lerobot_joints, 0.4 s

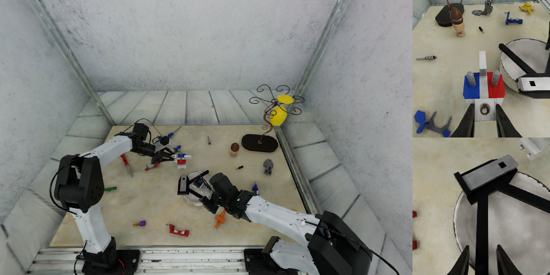R joints 45 75 34 -8 -10 -11, 217 -45 87, 34 58 -73, 86 -50 1, 32. L joints -8 115 86 -45 57 71, 395 106 139, 3 -85 -52, -100 -4 1, 21. Camera -55 -55 792, 66 -1 -75, -1 -100 0
{"right_j1.pos": 45.0, "right_j2.pos": 74.8, "right_j3.pos": 34.4, "right_j4.pos": -7.5, "right_j5.pos": -10.0, "right_j6.pos": -11.0, "right_grip.pos": 33, "left_j1.pos": -7.7, "left_j2.pos": 114.8, "left_j3.pos": 86.0, "left_j4.pos": -45.4, "left_j5.pos": 57.3, "left_j6.pos": 70.9, "left_grip.pos": 21}

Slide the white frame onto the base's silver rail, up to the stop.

{"right_j1.pos": 45.9, "right_j2.pos": 78.2, "right_j3.pos": 34.7, "right_j4.pos": -3.3, "right_j5.pos": -9.4, "right_j6.pos": -10.1, "right_grip.pos": 32, "left_j1.pos": -7.7, "left_j2.pos": 114.4, "left_j3.pos": 86.6, "left_j4.pos": -45.5, "left_j5.pos": 58.5, "left_j6.pos": 71.3, "left_grip.pos": 0}
